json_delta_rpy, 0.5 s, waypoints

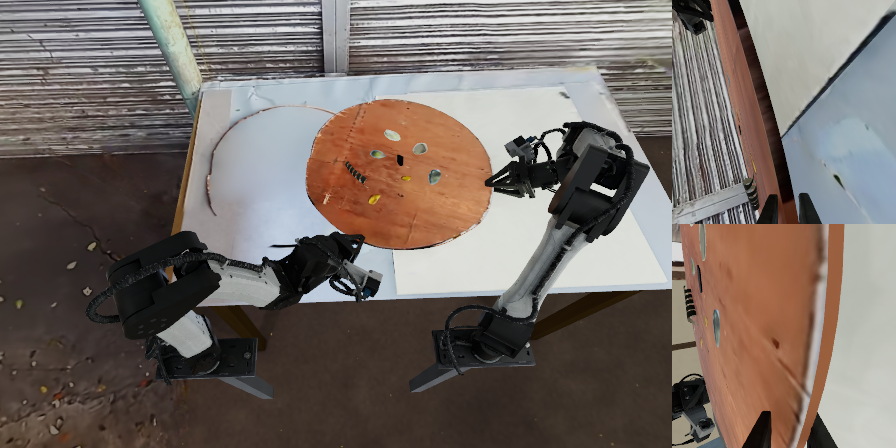R 370 -377 90, 18 81 -56, 0 -57 -82, 21. L 227 -40 91, 63 -67 -40, -24 32 -92, 13. Camera -151 24 860, 48 -1 -88, -4 -100 0

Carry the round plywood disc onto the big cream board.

{"right": {"position": {"x": -103.0, "y": -155.5, "z": 15.0}, "rotation": {"roll": -1.7, "pitch": -6.7, "yaw": -28.6}, "grip": 0.00}, "left": {"position": {"x": 61.5, "y": -140.5, "z": 1.9}, "rotation": {"roll": 0.8, "pitch": -4.1, "yaw": -36.6}, "grip": 0.00}}
